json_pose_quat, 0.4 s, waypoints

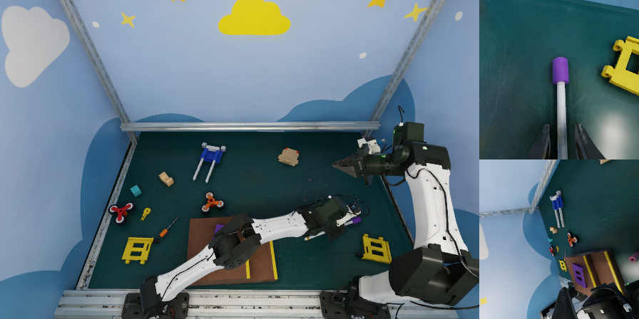R 317 -241 317, 42 73 -53, -30 -44 -85, 0. L 259 -325 27, 25 -69 -68, -94 -33 0, 23. Camera -126 36 892, 63 1 -78, 0 -100 -1
{"right": {"position": [0.317, -0.241, 0.317], "rotation": [0.469, -0.842, 0.241, -0.116], "gripper": 0.000}, "left": {"position": [0.259, -0.325, 0.027], "rotation": [0.228, 0.749, -0.530, 0.326], "gripper": 0.023}}

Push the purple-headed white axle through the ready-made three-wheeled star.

{"right": {"rotation": [0.469, -0.841, 0.241, -0.116]}, "left": {"position": [0.261, -0.329, 0.015], "rotation": [0.225, 0.751, -0.532, 0.321]}}
